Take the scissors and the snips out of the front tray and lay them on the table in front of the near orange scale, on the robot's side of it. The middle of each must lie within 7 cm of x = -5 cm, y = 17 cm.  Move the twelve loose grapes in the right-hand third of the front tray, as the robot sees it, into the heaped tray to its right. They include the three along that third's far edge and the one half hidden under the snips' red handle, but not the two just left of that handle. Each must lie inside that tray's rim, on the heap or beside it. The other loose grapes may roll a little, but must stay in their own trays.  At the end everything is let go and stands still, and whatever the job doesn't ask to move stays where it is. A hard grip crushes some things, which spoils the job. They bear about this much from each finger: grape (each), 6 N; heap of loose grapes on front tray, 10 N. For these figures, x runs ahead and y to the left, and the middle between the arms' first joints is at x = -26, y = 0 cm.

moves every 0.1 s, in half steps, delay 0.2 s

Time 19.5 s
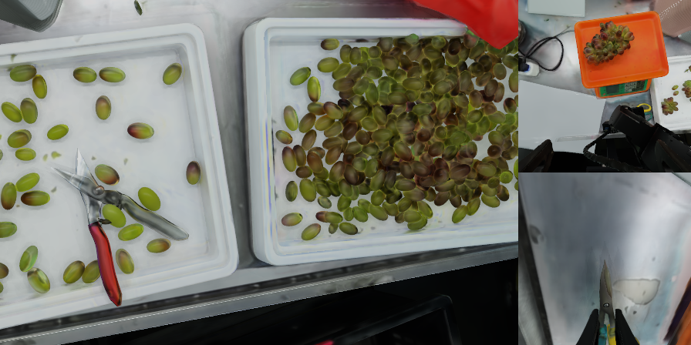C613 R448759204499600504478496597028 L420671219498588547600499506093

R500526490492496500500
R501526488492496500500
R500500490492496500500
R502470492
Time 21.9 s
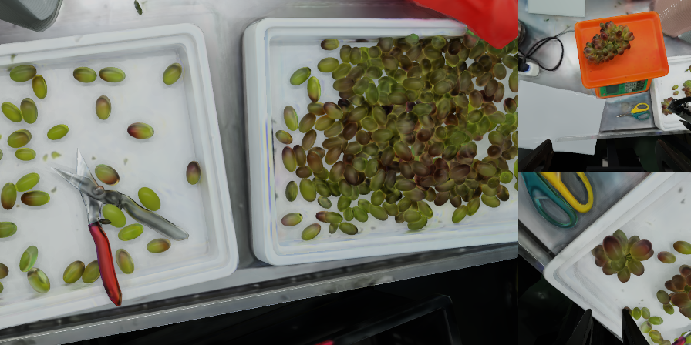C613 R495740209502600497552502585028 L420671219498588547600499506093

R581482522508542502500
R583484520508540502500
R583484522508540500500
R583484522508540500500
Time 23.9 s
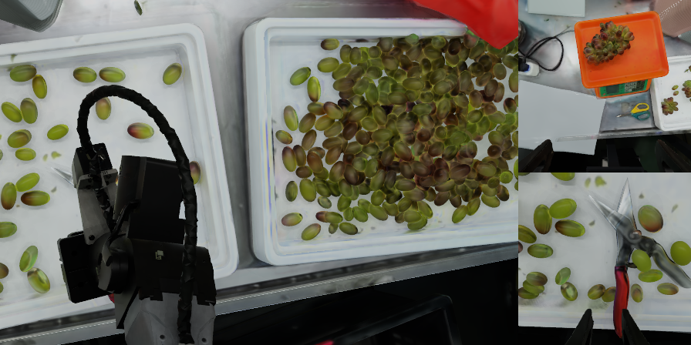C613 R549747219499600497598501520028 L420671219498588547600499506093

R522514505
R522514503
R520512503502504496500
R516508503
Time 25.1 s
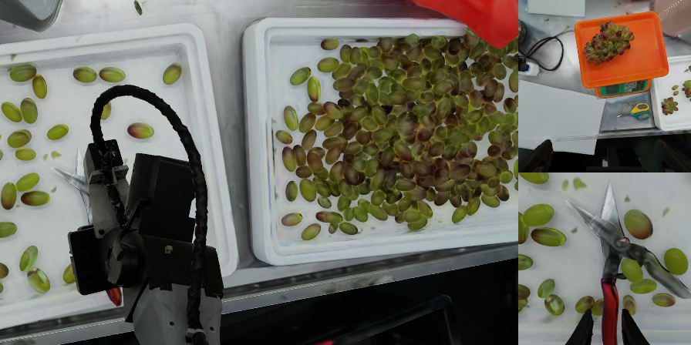C613 R552750220500600499598500518028 L420671219498588547600499506093

R504498500
hold
hold
hold
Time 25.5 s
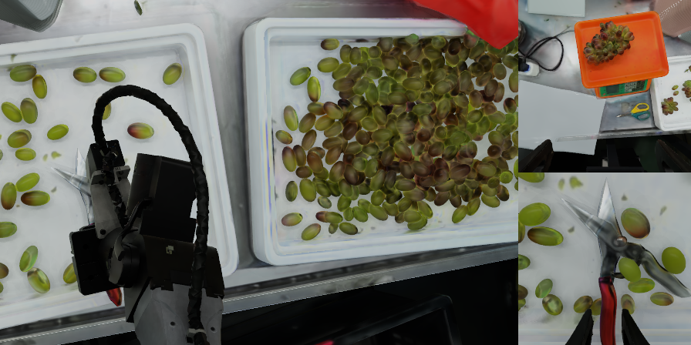C613 R552750220501600499598499518028 L420671219498588547600499506093

hold
R500508502
R500516502
R500526502
R500534500
R500532500
R500528502
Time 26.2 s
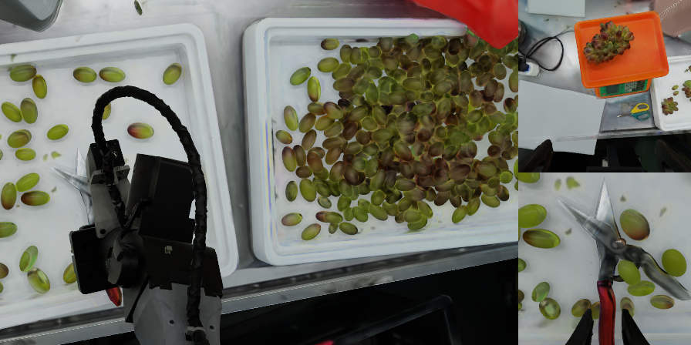C613 R552753220501600499598499518028 L420671219498588547600499506093

R500520506
R500516504
R500512502
R500510500
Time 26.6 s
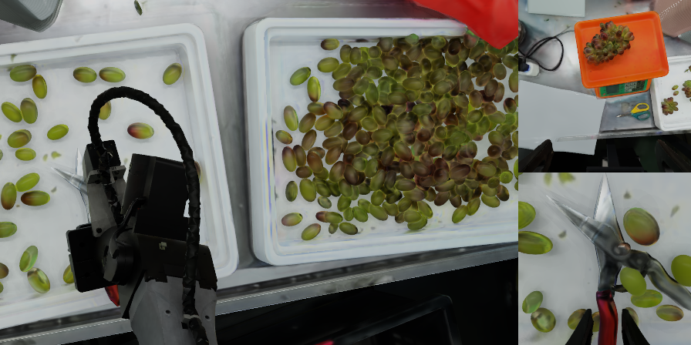C613 R553756221501600500598499518028 L420671219498588547600499506093

R500508498498498500491
R498508498498498500491
R498506498498498500483
R498504498498500500486
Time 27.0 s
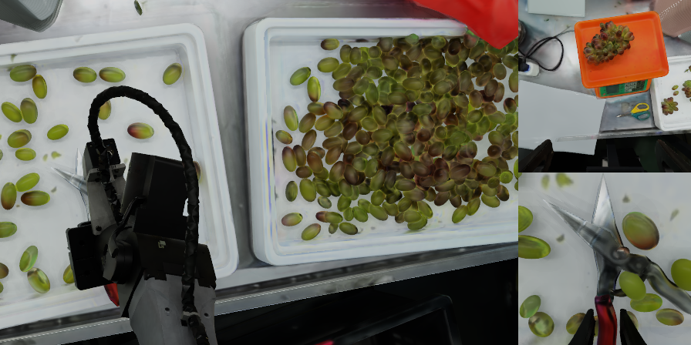C613 R553756221501600500598499518023 L420671219498588547600499506093

R498502498498500500487
R500502498498500500492
R500502498498500500492
R500492498500500500492
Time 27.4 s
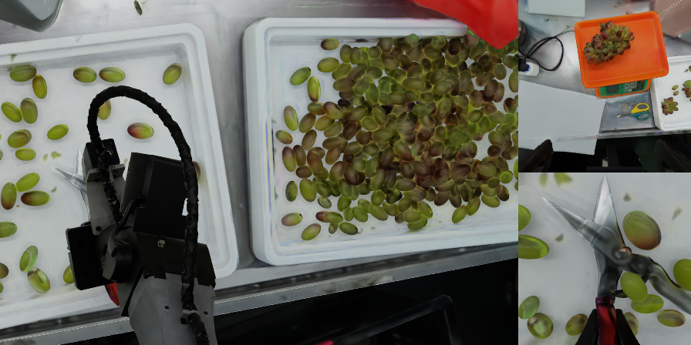C613 R553757221501600500598499518017 L420671219498588547600499506093

R500482498
R500468498
R500454498
R500454498
R502458506
R501464514506500498490
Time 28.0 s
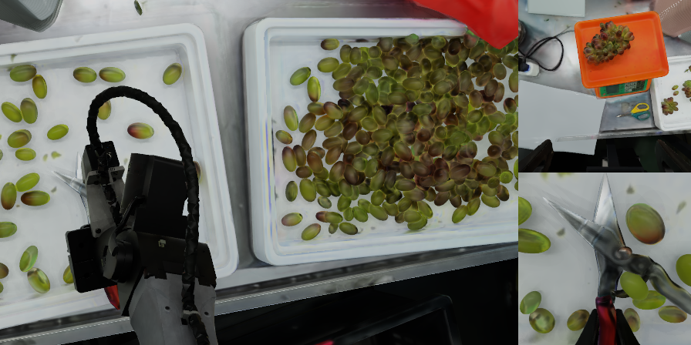C613 R552755219500600497598500518017 L420671219498588547600499506093

R503468516508500498490
R503470518508500498490
R505470518508500498490
R503474518508500498490
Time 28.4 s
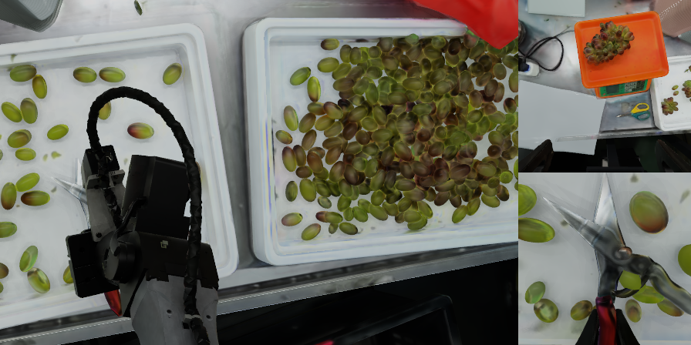C613 R552754218500600495598501518017 L420671219498588547600499506093

R501482512506500500490
R500494502
hold
hold
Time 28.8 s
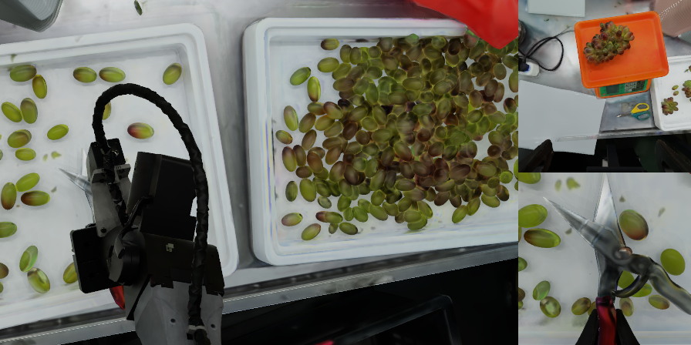C613 R553751221501600499598499518017 L420671219498588547600499506093

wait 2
R496476500
R494452500
R462428494502488502490
R433416487504476502490
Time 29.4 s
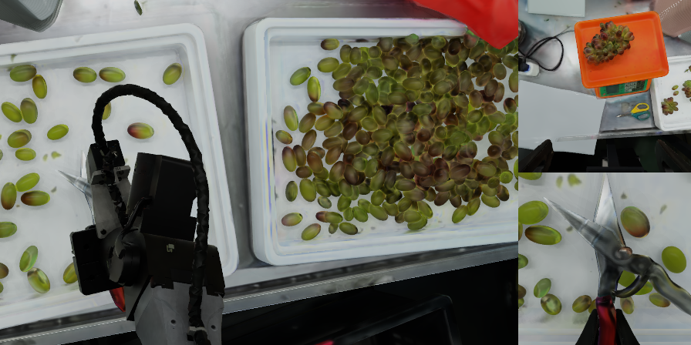C613 R552749220501600498598499518017 L420671219498588547600499506093

R407438474502468504490
R401464467498468506490
R409486466496472508490
R409500466496474508490
